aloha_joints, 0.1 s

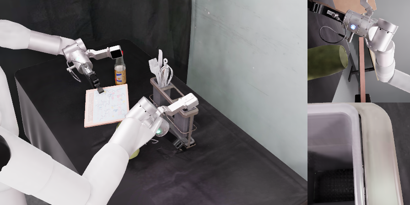R joints 37 9 -41 -71 70 41 -58, 588 -99 23, 62 -5 -79, -8 -100 0, 9. L joints -54 55 76 -72 -94 51 -61, 405 138 170, -3 -99 -14, -25 -13 96, 6. Camera 0 -828 931, 43 66 -61, 85 -53 1
[-0.942, 0.958, 1.330, -1.257, -1.649, 0.894, -1.069, 0.09, 0.639, 0.156, -0.721, -1.245, 1.218, 0.715, -1.014, 0.13]

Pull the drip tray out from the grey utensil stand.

[-0.942, 0.958, 1.330, -1.257, -1.649, 0.894, -1.069, 0.00, 0.625, 0.166, -0.708, -1.280, 1.232, 0.722, -1.021, 0.00]
